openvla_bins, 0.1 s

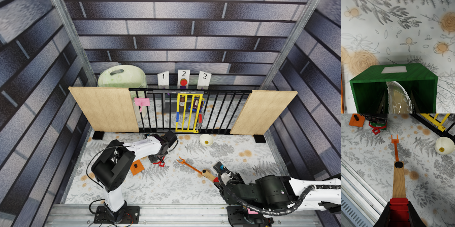R 195 282 674, -40 11 91, 75 -53 39, 23. L -89 234 927, -24 36 90, 84 -40 38, 36. Camera 886, 1 -64 -77

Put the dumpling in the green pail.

128 128 128 128 128 128 0 127 126 124 127 127 129 96
